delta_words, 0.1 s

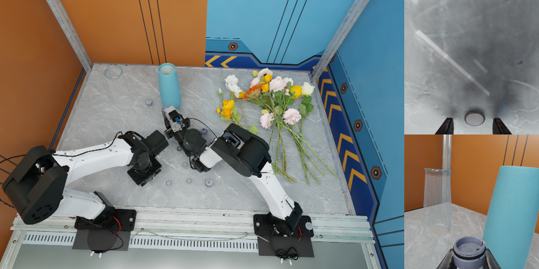R -119 710 519, -56 -15 82, 83 -11 54, 25. L -180 818 295, 0 100 1, 72 0 70, 37. Camera 837, 2 86 51, 100 -2 0

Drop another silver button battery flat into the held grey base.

R left 2 near 2 tipaway 0 close 25 L right 2 down 8 away 2 tipaway 0 open 1
